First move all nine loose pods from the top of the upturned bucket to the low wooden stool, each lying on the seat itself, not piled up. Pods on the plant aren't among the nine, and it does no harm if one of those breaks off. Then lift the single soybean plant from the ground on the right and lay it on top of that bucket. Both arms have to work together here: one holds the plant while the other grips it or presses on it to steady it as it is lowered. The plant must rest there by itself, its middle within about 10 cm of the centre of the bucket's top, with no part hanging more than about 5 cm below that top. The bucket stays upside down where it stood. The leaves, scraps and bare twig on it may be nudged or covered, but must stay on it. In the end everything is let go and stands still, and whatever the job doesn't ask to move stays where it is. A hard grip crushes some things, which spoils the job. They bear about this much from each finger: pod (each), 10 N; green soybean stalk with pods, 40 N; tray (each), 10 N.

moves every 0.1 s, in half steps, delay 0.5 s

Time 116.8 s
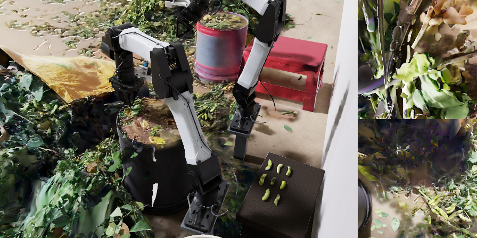C537 R505638573456588517536499593095 L460676508500600500582500443016

L501520503
L499516502
L498510499
L499504497
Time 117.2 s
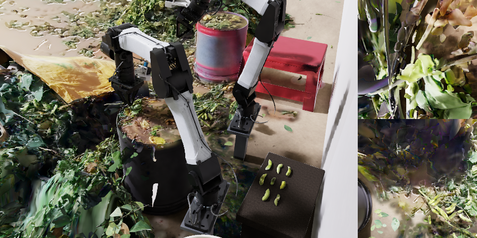C537 R505638573456588517536499593095 L460676508500600500582500443016

hold
hold
L501504498
L500508500498500499500
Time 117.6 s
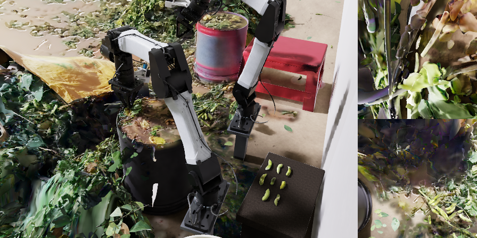C537 R505638573456588517536499593095 L460679509501600499583499445016

L500512500497500496500
L499510502
L499510502
L501508503
L501508503
